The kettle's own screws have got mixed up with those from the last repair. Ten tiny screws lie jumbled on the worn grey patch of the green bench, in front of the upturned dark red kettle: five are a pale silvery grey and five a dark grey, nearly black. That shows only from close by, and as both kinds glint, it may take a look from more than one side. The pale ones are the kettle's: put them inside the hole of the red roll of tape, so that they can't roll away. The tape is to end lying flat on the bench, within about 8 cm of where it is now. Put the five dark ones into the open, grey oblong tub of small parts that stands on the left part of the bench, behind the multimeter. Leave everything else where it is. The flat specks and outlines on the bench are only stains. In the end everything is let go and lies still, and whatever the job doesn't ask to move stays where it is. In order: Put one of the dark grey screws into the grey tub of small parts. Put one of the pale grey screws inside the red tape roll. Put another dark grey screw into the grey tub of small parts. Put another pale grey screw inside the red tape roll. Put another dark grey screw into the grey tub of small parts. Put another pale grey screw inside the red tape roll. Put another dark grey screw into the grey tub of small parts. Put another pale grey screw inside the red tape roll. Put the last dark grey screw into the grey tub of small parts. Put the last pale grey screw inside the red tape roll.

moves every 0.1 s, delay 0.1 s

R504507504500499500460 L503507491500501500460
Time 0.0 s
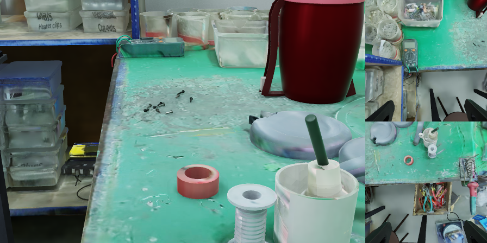C520 R463486341546588505505503400092 L456485517549587503505500400092

R509514507500497500460 L506515483500502501460
R514522510500497500460 L510523474500503501460
R518523514499496499462 L512522471501502499463
R520521514499496498472 L514519474502500496472
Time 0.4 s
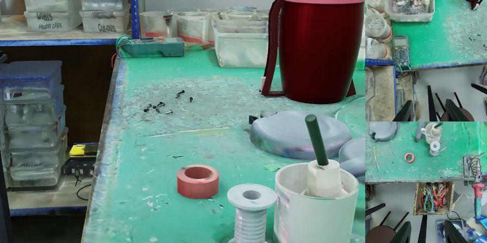C520 R464491343543590507508504400034 L457492510544590498500498400035

R521521513499496497491 L515517475502499495490
R523522511499497497500 L516516476502498494500
R523525512499496498500 L517517474502499494500
R520518509499498498500 L514510483501498494500
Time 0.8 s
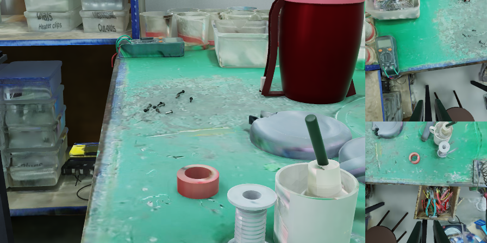C520 R468499348543590509514504401016 L461501499542591496495498400016

R520519509499498498500 L515511483501498495500
R521520510499497498500 L517515480501498495500
R522526513499496499500 L518523474502500497500
R519521510499497499500 L516520479
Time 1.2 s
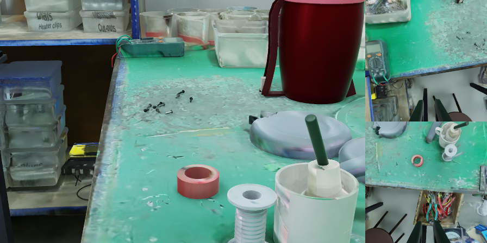C520 R473505351543590511518503402016 L463507491544590495492498400016

R519521510499497499500 L518520481501498498500
R520521511498497498500 L518520479501499497500
R521526513498496499500 L518525472501500498500
R517522510499497499500 L516521479
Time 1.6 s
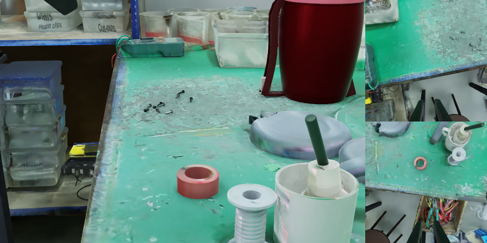C520 R477512355542590512522503403016 L467514483543590494489498401016

R518521510499497499500 L517521479501499498500
R519521511499497498500 L517522478501499498500
R521526515499495499500 L518527472502501498500
R516523511499496500500 L515523478
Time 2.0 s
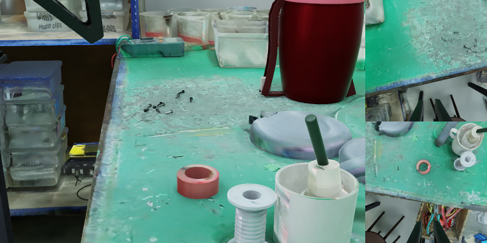C520 R482519358541590513526503403016 L470521475542591492486498401016

R517523511499496499500 L515522479502500498500
R518523512499496499500 L517522477501500498500
R520528515499495499500 L518526471
R516524512498495500500 L515522478501500498500
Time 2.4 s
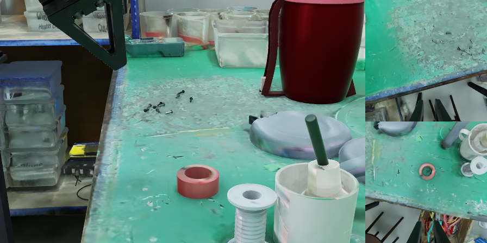C520 R486526362540591515529503404016 L474529466540591492483498401016

R514522511498496499500 L515518480501500497500
R514518510498495499500 L516513482501500496500
R513519510498495499500 L515515481
R512519509498496500500 L514515482501500498500
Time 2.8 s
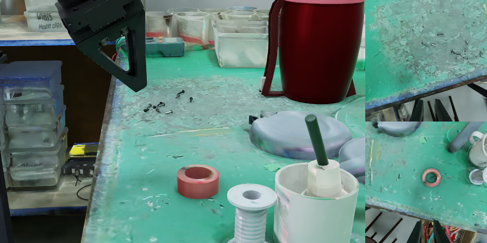C520 R490532365539591516532502405016 L476536460539592491481498402016

R509514507499496499500 L514508486501499497500
R508512506499496499500 L515502488500499496500
R507511505499497500500 L515499489500499496500
R505512506498497500500 L513500489500499496500
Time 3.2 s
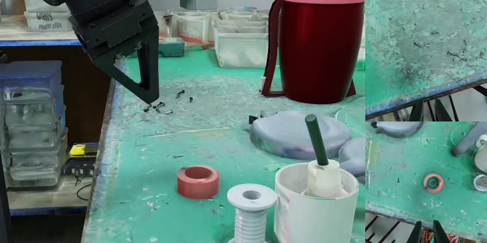C520 R493535367539591516534502406016 L477541456537592491479498402016

R505512506498497501500 L512502490500499497500
R505510506499496500500 L511503490501499497500
R505511505499497500500 L511502490501499497500
R505509504499497500500 L511501491501499497500
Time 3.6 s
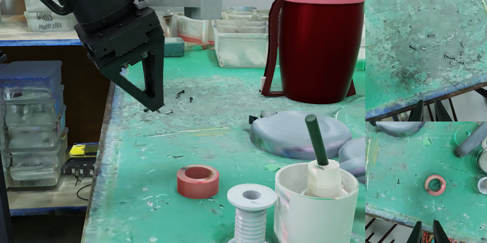C520 R494538368538591516535502406016 L478542453537592490479498402016

R504508504 L510499494501499496500
R502507504499497500500 L510497496501499496500
R502506504 L509497497501499496500
R501505503 L508497498501499497500
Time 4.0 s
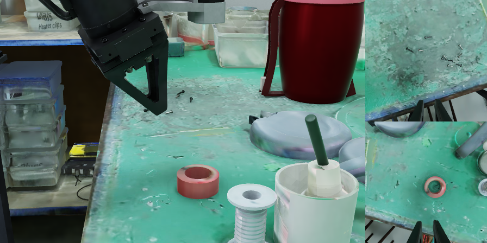C520 R494539368539591516535502406016 L479543452538592490478498402016

R501505503 L508498498501499497500
R500505503 L508498498501499497500
R500504502 L507498498
R500502501 L505498499
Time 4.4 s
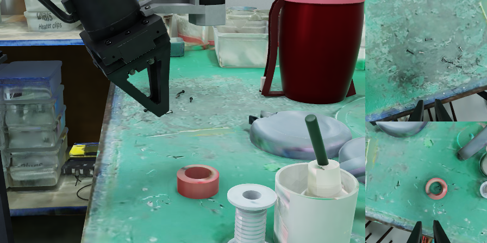C520 R495540369538591517537501407016 L480543452539592490479499402016

L503498500
hold
hold
hold
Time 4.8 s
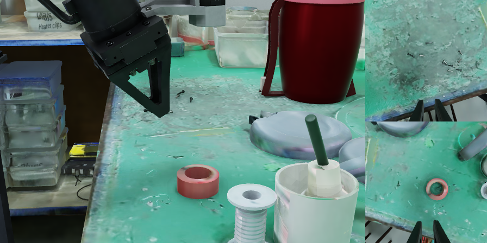C520 R495540369538591517538501407016 L481542452541591491479499402016

hold
L503502501500492501500
L506503502499485502500
L511505505499479503500
L511508508499477504500
L511511512500475506500
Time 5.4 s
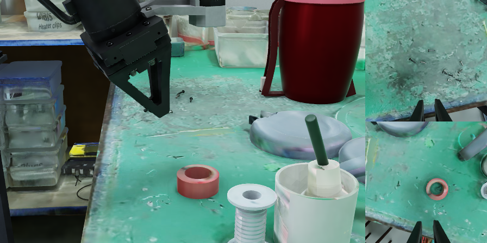C520 R495540369538591517538501407016 L486542451543590494492497400016

L510512515500474506500
L510512517501473507500
L511512520501473507500
L511512521501472507500
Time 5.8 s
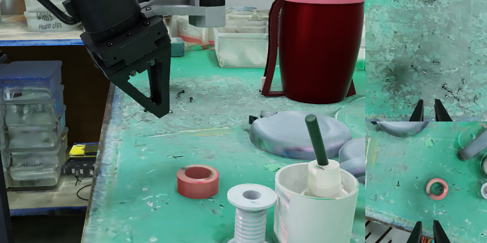C520 R495540369538591517538501407016 L492545450541591501515494401016

L510514521501472507500
L507516521501473508500
L506517521502473508500
L503519521502473509500
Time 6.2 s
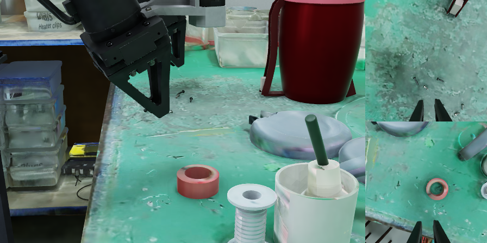C520 R495540369538591517538501407016 L499547452538592508539491409016

L500519520502475508500
L496517519503480508500
L492515519503482508500
L491514517503483508500
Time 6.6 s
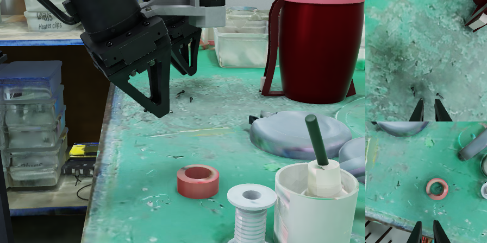C520 R495540369538591517538501407016 L504552453533593513558490419016

L491514517503484507500
L490513517504485507500
L489514517504490507500
L490514516504493507500
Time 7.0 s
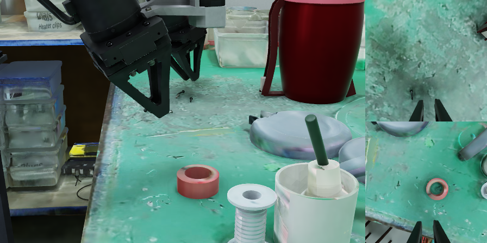C520 R495540369538591517538501407016 L505554454530594516569490428016

L489512516505496507500
L489510515505497507500
L489508514505498506500
L490506514504498506500
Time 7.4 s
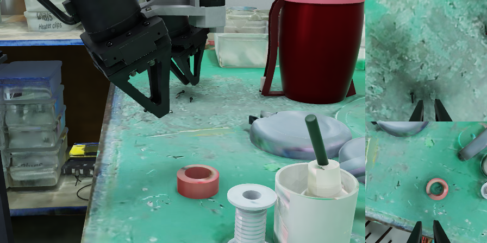C520 R495540369538591517538501407016 L504556454529594517571491430016

L490505514504498506500
L490505514504499506500
L491505512504499505500
L492505509503499504500
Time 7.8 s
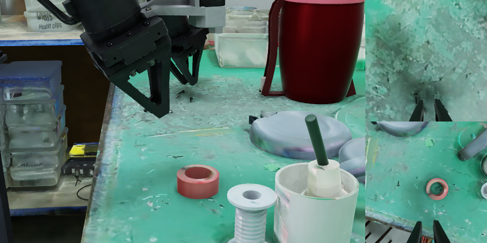C520 R495540369538591517538501407016 L504556456527595518572493431016

L494504505503500503500
L496504502
L497503501
hold
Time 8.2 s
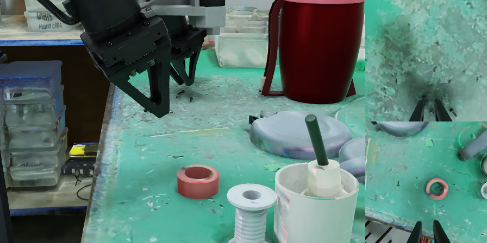C520 R495540369538591517538501407016 L502558458523595521573497431016

L500498499
L501498499
L501498499
L501498499
L501498499
L500498499
L501499499
L500499499
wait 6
L500502501
L499506502500500501500
L498507502
L499508501500500501500
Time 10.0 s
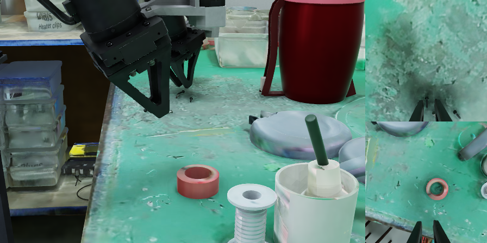C520 R495540369538591517538501407016 L501558458522595521573498431016

L499510501501500502500
L500510501
L500512501
L500513501
L500514501
L500514501
L500514501
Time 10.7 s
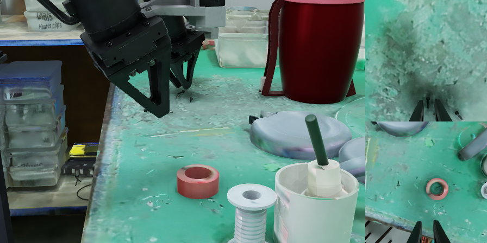C520 R495540369538591517538501407016 L501559459522595522573499431016

L500513501
L500513501
L499511501
L500506501
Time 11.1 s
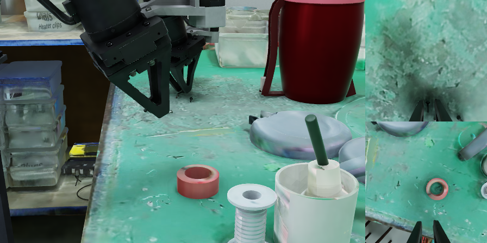C520 R495540369538591517538501407016 L501561459521595522573500431016

L500503501
L499503501
L499501501500500501495
L499500501500500502495
L499500501500500501495
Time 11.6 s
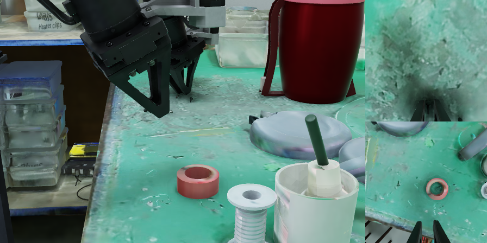C520 R495540369538591517538501407016 L501562459521595522573500431013

L500500500500500501495
L500500500500500501495
L500500500500500501495
L501500500499500501495
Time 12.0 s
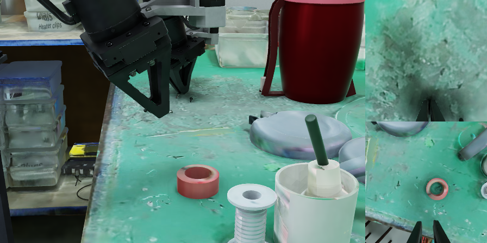C520 R495540369538591517538501407016 L501562459521595523573501431005

hold
R500501506 L502490499499500500500
R500501514 L502480498498500499508
R501502523500501501500 L502466498497500497500
R502502529 L501453499497500496500
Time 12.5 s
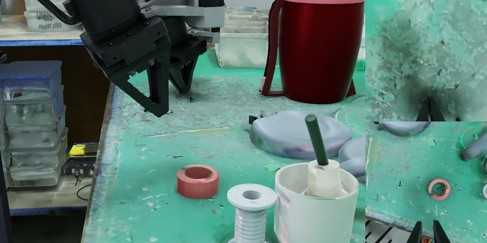C520 R494540371537591517539501408016 L502561459521595523573500431005

R505500526 L501447499497500496500
R509495526500503499500 L505436503497505494500
R512490528500504498500 L506429508497511493500
R512489527500504498500 L505429512498513493500
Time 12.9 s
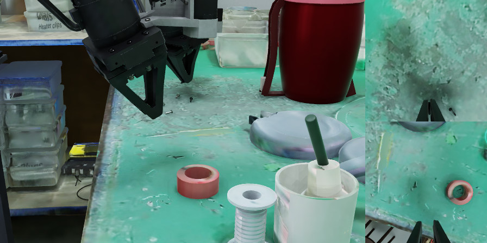C520 R493544380534592517540502408016 L503555459522595522571499430005

R508492529500504499500 L511434521498516492500
R506495528500504500500 L516443527498518492500
R506495526500504500500 L517453528499518493500
R506495527500504500500 L518462531498519493500
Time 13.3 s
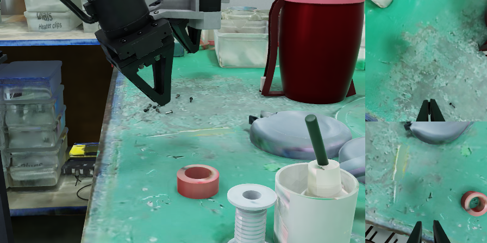C520 R495543390535592517539502408016 L506543467528594520562498422005

R506494527499504500500 L520467529498521492500
R506494526499504500500 L520467524497521491500
R505494528499504501500 L524463524496522489500
R504495528499504501500 L527461524496522488500
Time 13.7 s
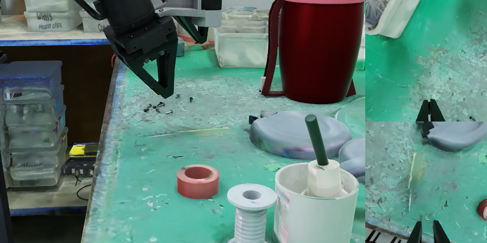C520 R495544400534593516539502408016 L511542480530594518550501413005

R504495526499504501500 L526460521496522487500
R503496526499503501500 L527461523496522487500
R504497526499504501500 L527461523496523487500
R504497525499504501500 L526461520496522487500
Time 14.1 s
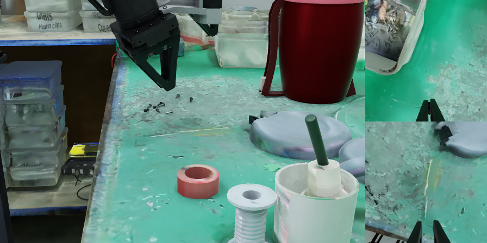C520 R496544409533593516538502408016 L517541492535593512535500406005

R503497527499503501500 L529461522496522486500
R502497527499503501500 L533460521497523485500
R503497526499503501500 L535463519497523485500
R502501525499504501500 L535471521497523486500
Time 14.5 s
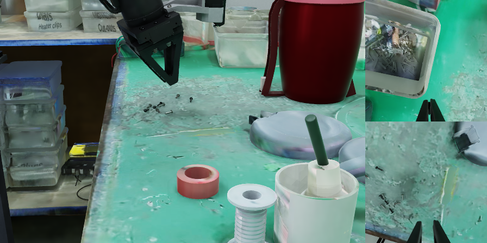C520 R497545419532593516538503407016 L522536504541591506519498402005

R502505525498504501500 L534483521498524489500
R502507522498503501500 L530489519498523491500
R501510517498503501500 L526491516498522491500
R501510510499503501500 L519491510497521492500
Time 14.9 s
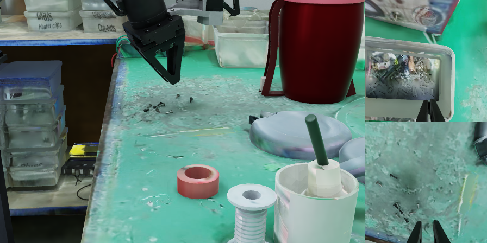C520 R497548427531594516537503407016 L531534515548588500503498400005

R502509506499503500500 L515490505497520493500
R504507506499503499500 L514489501497518493500
R505504507 L511489498497515494500
R505502508500502498500 L508491494497514494500
